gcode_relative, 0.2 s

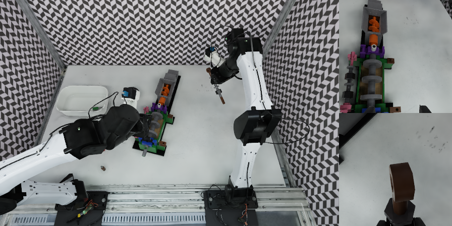R 437 -247 235, 25 22 -94, 57 -82 -4, 22. L 223 37 294, 70 -42 -58, -31 -91 29, 39. Camera -119 -39 880, 52 -1 -85, -1 -100 1

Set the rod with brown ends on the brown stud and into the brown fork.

T1 G91 G1 X-17.9 Y22.8 Z5.2 A4.9 B2.4 C-0.8 S0.0
T2 G91 G1 X5.2 Y-2.3 Z-3.0 A0.1 B0.2 C0.1 S39.4
